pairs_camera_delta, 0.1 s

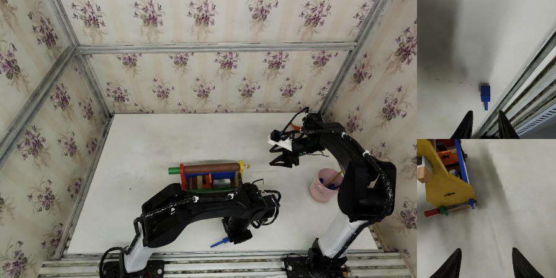R 251 69 886, -70 34 62, 19 -75 63, 58. L 75 332 787, -19 68 71, 35 72 -59, 30. Camera 875, 0 -64 -77

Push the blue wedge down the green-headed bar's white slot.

R: position x=+0 y=+0 z=+0 rotation rx=+0.0 ry=-0.1 rz=+0.1 grip=+1 | L: position x=+0 y=+19 z=+23 rotation rx=-0.1 ry=+0.5 rz=-0.6 grip=-1
